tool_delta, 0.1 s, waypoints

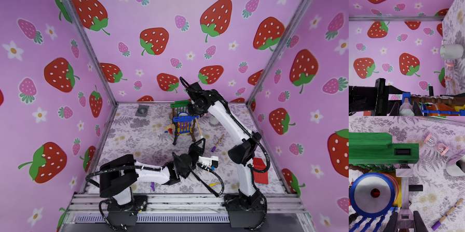R 112 620 549, -7 86 50, 99 -2 17, 18. L 141 635 360, 58 -4 82, 0 100 5, 15. Camera 882, -1 77 64, 100 1 0

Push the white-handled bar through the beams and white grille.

R500498500502499501482 L500499500500500500485
